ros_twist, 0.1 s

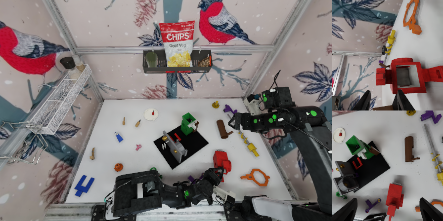R 290 -261 297, 48 21 -85, -1 -97 -24, 89. L 145 -191 113, 56 -81 -20, -24 7 -97, 37. Camera -51 62 798, 65 0 -76, -1 -100 -1

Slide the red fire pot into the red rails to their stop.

right_twist: {linear: {x: 0.000, y: 0.000, z: 0.000}, angular: {x: 0.00, y: 0.00, z: 0.00}}
right_gripper: {position: 0.089}
left_twist: {linear: {x: -0.010, y: -0.006, z: 0.003}, angular: {x: 0.00, y: 0.00, z: 0.00}}
left_gripper: {position: 0.036}
